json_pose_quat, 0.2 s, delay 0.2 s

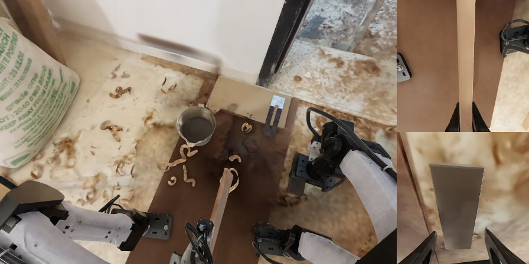R 192 -270 27, -8 1 -100, -23 -97 0, 64. L -53 18 135, 13 -23 -96, -19 -96 20, 11. Camera 72 6 683, 35 10 -93, 11 -99 -6
{"right": {"position": [0.192, -0.270, 0.027], "rotation": [0.003, -0.993, 0.115, 0.039], "gripper": 0.064}, "left": {"position": [-0.053, 0.018, 0.135], "rotation": [0.108, 0.987, -0.090, 0.076], "gripper": 0.011}}

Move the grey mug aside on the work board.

{"right": {"position": [0.229, -0.217, 0.111], "rotation": [0.019, -0.995, 0.103, 0.001], "gripper": 0.057}, "left": {"position": [-0.053, 0.017, 0.135], "gripper": 0.000}}
